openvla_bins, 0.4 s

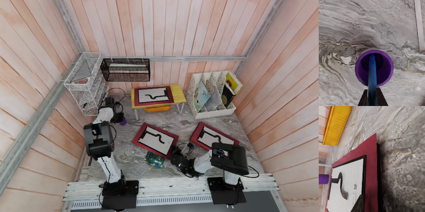R 101 288 892, -26 -37 89, 56 69 45, 26. L -293 105 958, 3 33 94, 100 -3 -2, 11. Camera 896, 2 -62 -78

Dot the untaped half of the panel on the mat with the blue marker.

127 127 128 128 127 129 74 129 112 94 127 128 128 10
